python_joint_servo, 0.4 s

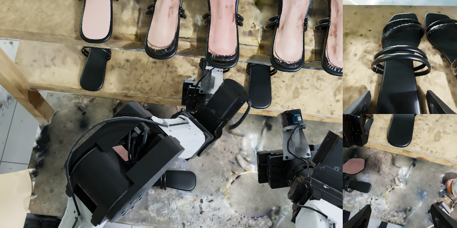R joints -24 70 26 -16 -20 -31, 264 -233 300, 56 12 -82, 22 -98 0, 84. L joints -41 125 62 21 -29 -26, 433 -84 258, 81 -5 -59, -5 -100 2, 80. Camera 55 -22 1069, 34 3 -94, 9 -100 0
right.servo_j([-0.421, 1.230, 0.453, -0.283, -0.342, -0.550])
right.gripper.move(0.084)
left.servo_j([-0.716, 2.182, 1.077, 0.368, -0.511, -0.446])
left.gripper.move(0.080)

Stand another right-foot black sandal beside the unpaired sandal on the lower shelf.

right.servo_j([-0.414, 1.249, 0.434, -0.246, -0.361, -0.579])
left.servo_j([-0.795, 2.041, 0.907, 0.360, -0.551, -0.500])
left.gripper.move(0.081)
